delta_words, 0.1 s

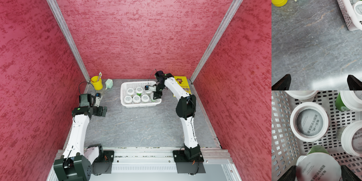R 168 780 576, -27 96 7, 7 -5 100, 71. L -254 709 393, 10 84 54, 98 2 -21, 93. Camera 891, 1 78 63, 100 -1 0

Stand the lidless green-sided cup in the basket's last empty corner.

R left 3 down 4 away 1 ccw 1 tipleft 1 close 3 L right 8 down 1 near 6 cw 2 tipright 1 open 1
